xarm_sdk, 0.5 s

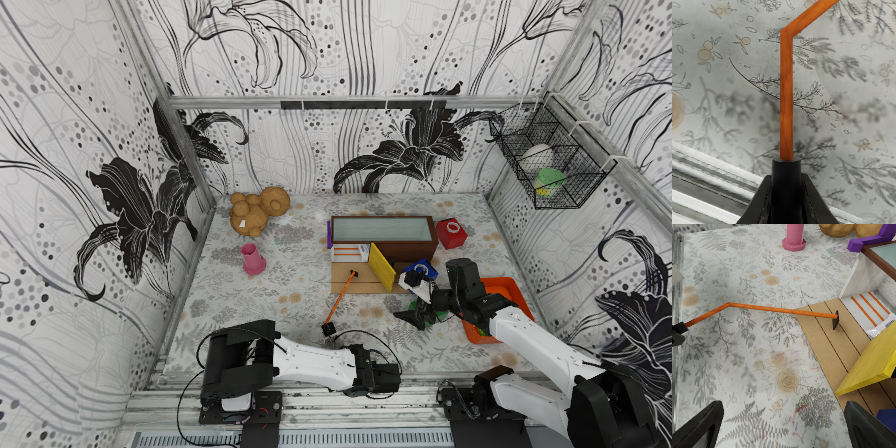R 224 -115 140, 29 78 -56, 93 -36 0, 88. L 92 62 44, 44 16 -88, 38 -93 3, 17. Camera -146 69 908, 64 -1 -77, -2 -100 0
right.set_servo_cartesian([223.9, -114.7, 139.5, 180.0, -56.1, 69.2])
right.set_gripper_position(842)
left.set_servo_cartesian([92.4, 61.5, 43.9, 178.3, -28.0, 22.9])
left.set_gripper_position(160)

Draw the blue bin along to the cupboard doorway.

right.set_servo_cartesian([223.7, -114.5, 139.7, 180.0, -56.2, 69.3])
right.set_gripper_position(846)
left.set_servo_cartesian([87.6, 84.7, 41.2, 184.0, -29.0, 20.6])
left.set_gripper_position(0)
